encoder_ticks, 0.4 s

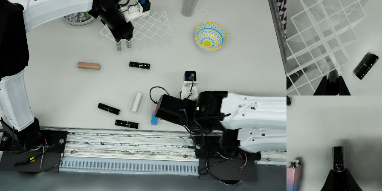R joints 75 61 26 -45 29 71, 123 -168 36, 51 0 -86, 2 -100 1, 19. L joints -35 113 89 -45 9 23, 361 25 83, 19 -32 -93, -86 -50 0, 20. Camera -118 -41 699, 38 1 -92, 4 -100 1
2898,2745,2343,1532,2378,2852,19,1652,3334,3059,1531,2145,2314,20

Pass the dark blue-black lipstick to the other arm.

3015,2880,2447,1491,2515,2970,6,1652,3325,3107,1467,2157,2297,30
